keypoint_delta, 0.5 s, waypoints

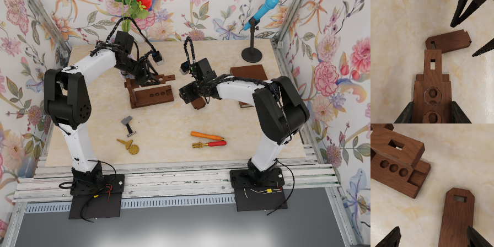R 3 736 555, -43 76 48, 79 6 61, 75. L -133 695 593, 67 73 15, 20 2 -98, 46. Camera 829, -1 88 47, 100 1 0

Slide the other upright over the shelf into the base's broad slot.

R502493521531534473550531462 L500500500498500510502500490
